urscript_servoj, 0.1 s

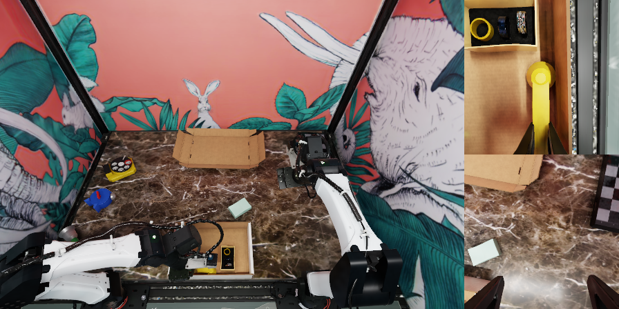R joints 4 77 71 -53 -3 -5, 330 -270 193, 49 9 -87, 17 -99 0, 84. L joints -67 73 38 -36 8 23, 77 60 44, -1 -34 -94, -100 4 0, 15. Camera -126 -58 870, 64 -1 -77, -1 -100 0
servoj([0.0726, 1.3370, 1.2325, -0.9289, -0.0566, -0.0817]) # right
rq_move(34) # right
servoj([-1.1709, 1.2757, 0.6625, -0.6307, 0.1371, 0.4082]) # left
rq_move(214) # left

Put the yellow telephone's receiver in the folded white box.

rq_move(36) # right
servoj([-1.1753, 1.2967, 0.6459, -0.5922, 0.1292, 0.3864]) # left
rq_move(255) # left
